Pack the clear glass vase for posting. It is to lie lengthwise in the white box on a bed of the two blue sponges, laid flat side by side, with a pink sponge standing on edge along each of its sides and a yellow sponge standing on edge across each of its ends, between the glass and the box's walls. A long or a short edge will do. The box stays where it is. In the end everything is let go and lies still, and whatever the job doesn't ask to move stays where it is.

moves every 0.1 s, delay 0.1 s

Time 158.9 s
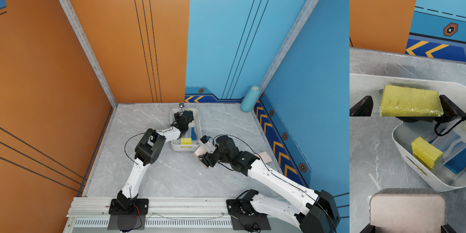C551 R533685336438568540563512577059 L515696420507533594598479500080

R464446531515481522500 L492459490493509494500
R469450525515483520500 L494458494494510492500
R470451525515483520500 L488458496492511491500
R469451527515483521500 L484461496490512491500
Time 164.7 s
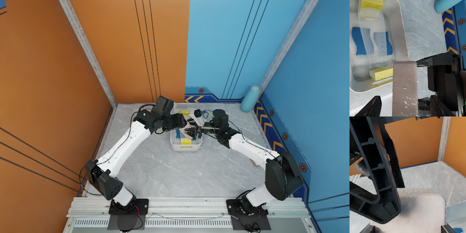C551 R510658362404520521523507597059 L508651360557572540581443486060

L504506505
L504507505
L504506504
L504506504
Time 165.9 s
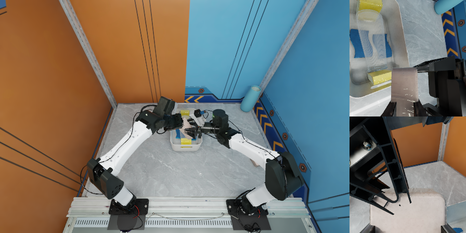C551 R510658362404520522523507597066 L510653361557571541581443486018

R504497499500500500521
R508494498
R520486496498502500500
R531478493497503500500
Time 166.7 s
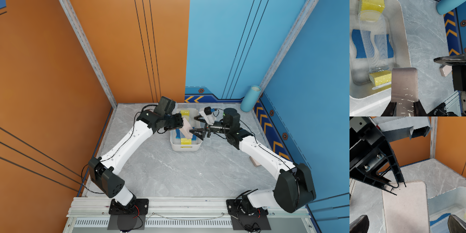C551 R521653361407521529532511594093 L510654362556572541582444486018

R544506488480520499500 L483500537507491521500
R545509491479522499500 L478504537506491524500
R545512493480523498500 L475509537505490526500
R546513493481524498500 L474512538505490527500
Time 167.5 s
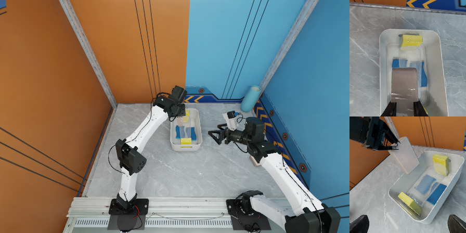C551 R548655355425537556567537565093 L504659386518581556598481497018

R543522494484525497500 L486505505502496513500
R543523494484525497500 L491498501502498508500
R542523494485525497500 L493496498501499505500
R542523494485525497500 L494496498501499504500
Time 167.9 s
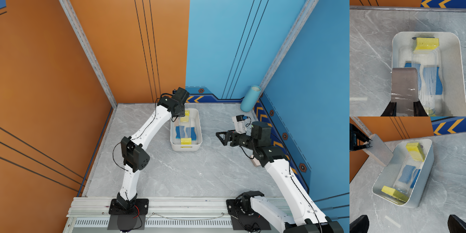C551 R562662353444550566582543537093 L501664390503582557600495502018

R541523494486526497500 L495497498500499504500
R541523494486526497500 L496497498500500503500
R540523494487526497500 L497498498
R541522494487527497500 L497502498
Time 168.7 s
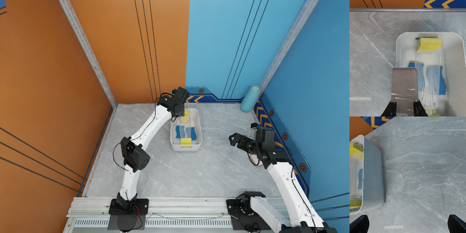C551 R585676350482571568590540482093 L499663390500582558600498502018

R540523493488527496500
R540523492488527496500
R541522491488528496500
R541522491488528496500
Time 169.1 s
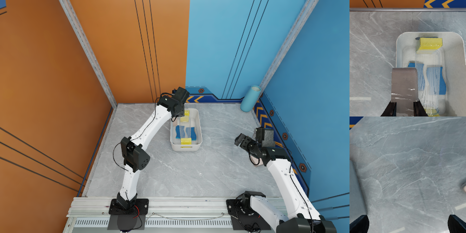C551 R595683348498579562584534459093 L499663390500582558600498502018

R541521490488528496500
R541520489489528496500
R541518489489527496500
R541517489489527495500
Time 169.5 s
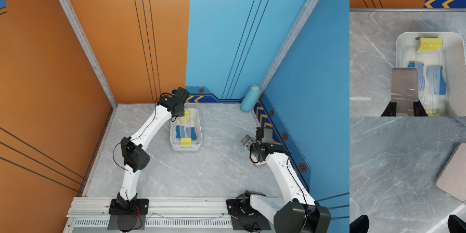C551 R607691346517587547569523432093 L499663390500582558600498502018

R541516489489527495500
R538511490491525495500
R531502494495520495500
R527498496496517494500
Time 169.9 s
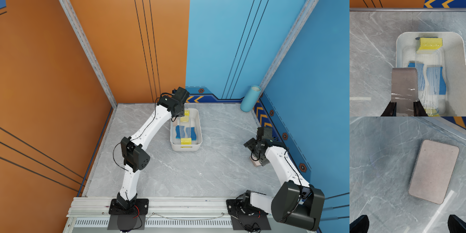C551 R617700342528592529551511415093 L499663390500582558600498502018

R524497498497515495500
R523498497496514495500
R521498496496512496500
R518496497497510496500
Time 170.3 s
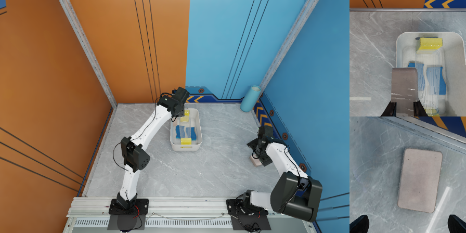C551 R623702341533592520540506408093 L499663390500582558600498502018

R515494498498508496500
R514494498498507496500
R514495498498507496500
R514496497497508496500
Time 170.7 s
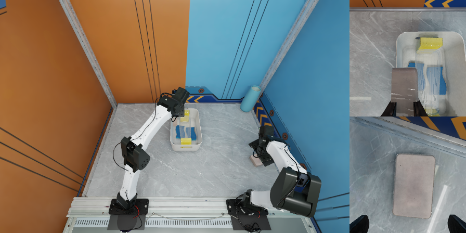C551 R626703340535592516534503406093 L499663390500582558600498502018

R514496497497508496500
R512494498498506497500
R510492498499504497500
R508491499499503497500
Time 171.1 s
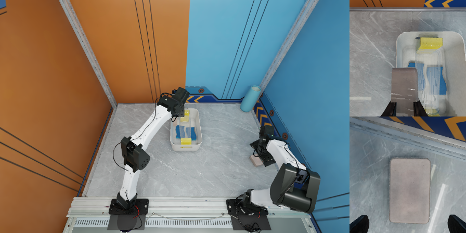C551 R628705340537592512529501404093 L499663390500582558600498502018

R506492499499503497500
R506492499499503497500
R506492499499502497500
R505493499499502497500
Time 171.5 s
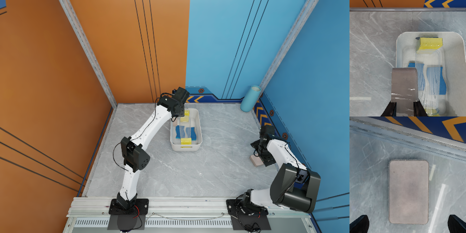C551 R628704340537592512528501404093 L499663390500582558600498502018

R503496499
R502499498
hold
hold
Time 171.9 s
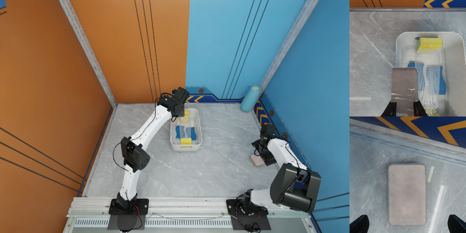C551 R630702339540591511527500404093 L499663390500582558600498502018

hold
hold
R499506501 L500504499
R499511502 L501508498
R498522503 L501518498
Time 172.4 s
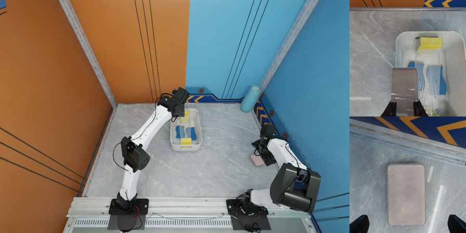C551 R630703339540591510527499404093 L499665390500582557600499502018

R497533502 L501520498
R496540500 L501520499504501498500
R497539501 L503515501506501496500
R498531504 L505511504508501495500
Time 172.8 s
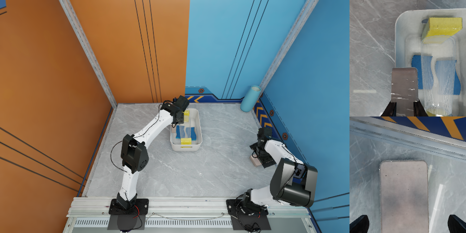C551 R630711339539592508526497403093 L498680388496586551600503502018

R499526506504499499500 L507510505508501494500
R498519505504499499500 L509509505508501495500
R498515504 L510508505507500496500
R497510502 L510504504507500496500
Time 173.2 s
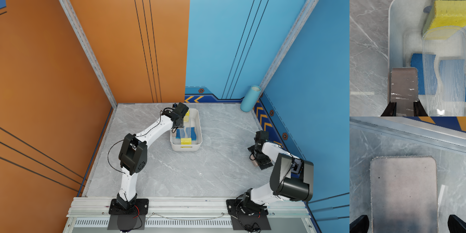C551 R630718339539591509525498403093 L498690388497585553600502502018

R497508501 L509502504506500496500
R496507499 L506499503505500497500
R496507498 L505496503505500498500
R495508497 L505494502504500498500
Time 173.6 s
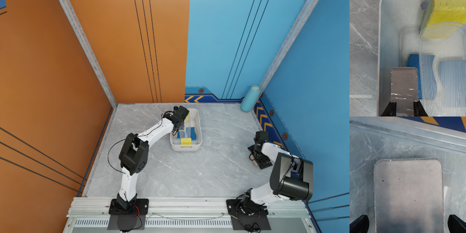C551 R630719341540591511525501403093 L500695389499584555600500501018

R495508496 L504494500503500498500
R496506497 L504494499
R498503499 L503494499
R499501501500499500462 L503494498
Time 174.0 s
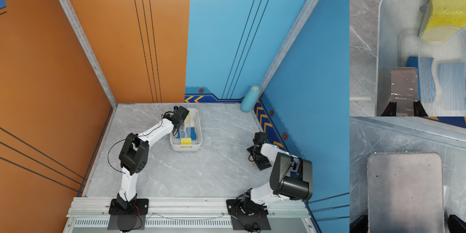C551 R629721340540591510526500403093 L500695389500583556600500501018

R499501500500499500462 L503494498
R499501500499500501479 L502495498
L502495498
R499496499 L502495498501500499521
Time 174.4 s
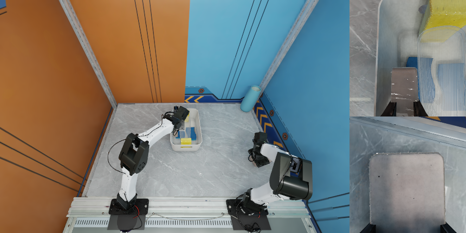C551 R629721340540591511526500403059 L501695389500582557600499501018

R500490500 L501495499501500499521
R499477500501499500507 L500496499500500499512
R499464501501497500500 L498496501
R494458505506491500500 L498492501
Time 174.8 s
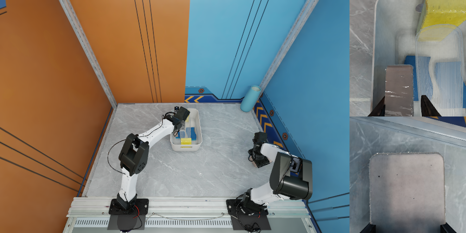C551 R629720339539591509526498403059 L502694388501582557600498501038

R490459508510486500500 L497489500
R480468508512480501500 L497477497
R472476509512476502500 L498465496
R465483510511474503500 L497453495501502496500
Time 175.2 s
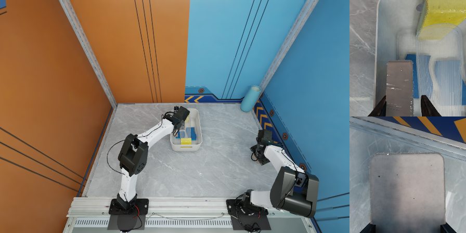C551 R627708341540589523537507407059 L501692388501583556600499501038

R463482515513473502500 L495447493500505493500
R472485515511479502500 L494461492499505494500
R471484516512480502500 L492464491498508492500
R469483517513481502500 L488467492497510490500
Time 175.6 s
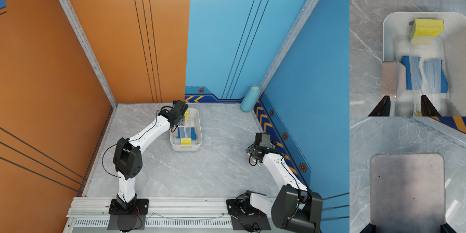C551 R617704342532587538556515419059 L502677385509581558600491497038

R469484516513482502500 L489470492497510490500
R468482516514482502500 L491464490497511489500
R468481517514482502500 L497461486498512489500
R467482516513482502500 L499462486498513489500
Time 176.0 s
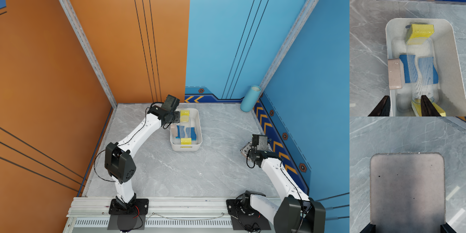C551 R609702345524583550568522430059 L498668383522580555598480491038

R466480517514481502500 L502459483499512489500
R465479517515481502500 L505457480499512488500
R466479516515481502500 L508459480499511489500
R464478517516481502500 L512463476499511489520
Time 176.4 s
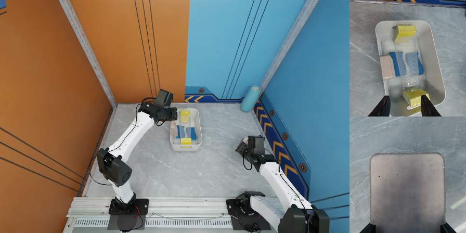C551 R601699347515579559577527443059 L498657378534578552594470484038

R463477517516481502500 L516467473499510489520
R465477516516482502500 L517472473498510490512
R464475516517481503500 L523479470499509490500
R462473516518480503500 L530485467500509490500
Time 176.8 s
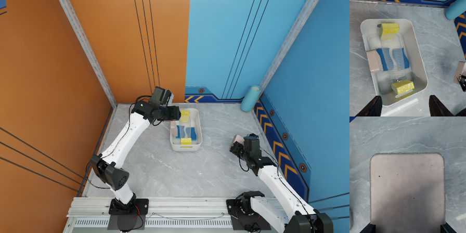C551 R591697349504574567586532460059 L501647371546574549589460477058

R465474515517481503500 L529491469500508492500
R460471516519479503500 L525498477500506493500
R457469516520477503500 L522502487501504494500
R451466515522474503500 L516505495500503495500
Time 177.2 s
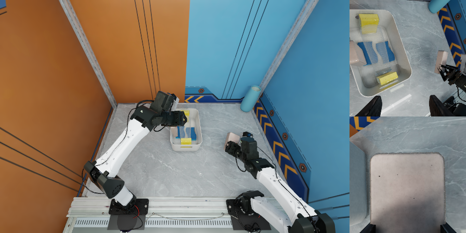C551 R580694352490566574591537480059 L508643359556570544583453470059

R450463515524473504500 L512502501501502496500
R450462514524473504500 L508497506502501497500
R449462513524473504500 L506496506502501497500
R449461511525472504500 L506497504502501498500
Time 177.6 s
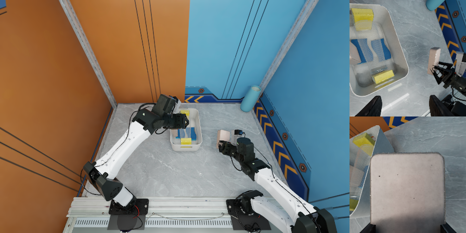C551 R567690355471555578592539506059 L510645357558570543582451469059

R449460510525472505500 L505497504502501498500
R450458508526472505500 L505498504
R450456507526471506500 L504500503
R450454505527471506500 L503501502
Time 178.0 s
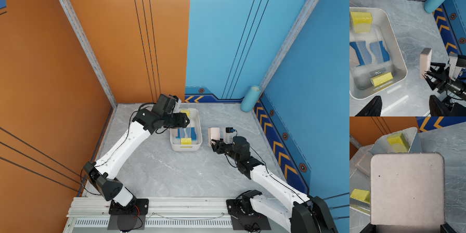C551 R556686357454545577587538530059 L511644358559568544581451468059

R450452503528471506500 L502502501
R449449502529471506500 L501503501
R451445501529472507500 L501503501
R461445502526477507500 L501503501
